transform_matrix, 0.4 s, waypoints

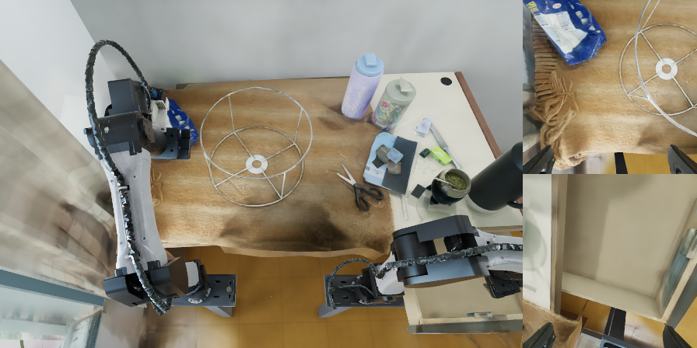R 42 -494 121, 21 -9 -97, -96 -22 -18, 88. L 278 270 311, 49 -2 -87, -2 -100 0, 93. Camera -127 36 914, 48 2 -88, 1 -100 -2
right matrix: 0.200 -0.958 0.207 0.042 -0.971 -0.223 -0.091 -0.494 0.134 -0.183 -0.974 0.121; gripper: 0.088
left matrix: 0.873 -0.025 0.487 0.278 -0.020 -1.000 -0.016 0.270 0.487 0.004 -0.874 0.311; gripper: 0.093

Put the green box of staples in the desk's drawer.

right matrix: 0.283 -0.949 0.141 0.205 -0.932 -0.307 -0.192 -0.468 0.225 -0.077 -0.971 0.189
left matrix: 0.873 -0.025 0.487 0.278 -0.020 -1.000 -0.016 0.270 0.487 0.004 -0.873 0.311
